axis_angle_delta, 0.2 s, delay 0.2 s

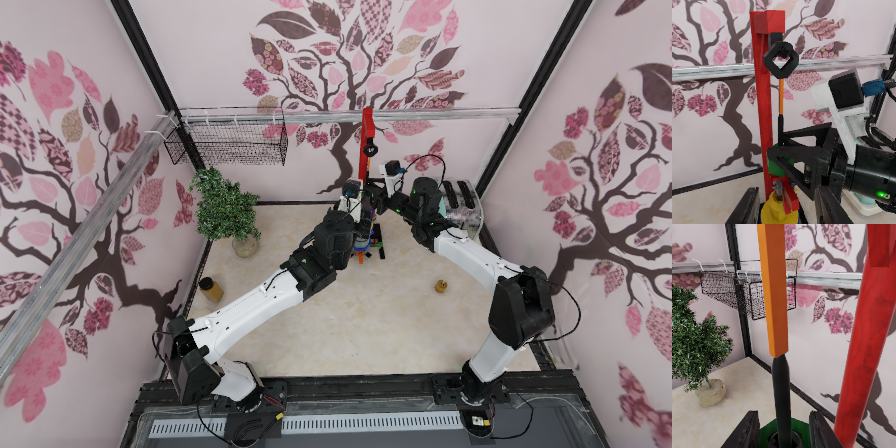R 471 -41 358, 70 72 -2, 72 -70 -3, 31. L 348 -2 419, 94 -34 -3, -34 -94 -1, 35. Camera -127 63 894, 65 -1 -76, -3 -100 -1

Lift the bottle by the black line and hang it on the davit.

right position: -0.8 -0.3 3.5; rotation: 0.35 -0.93 -0.15 5.2; gripper: 3.3
left position: 0.0 0.0 0.0; rotation: 0.78 0.53 0.33 0.1; gripper: 3.5
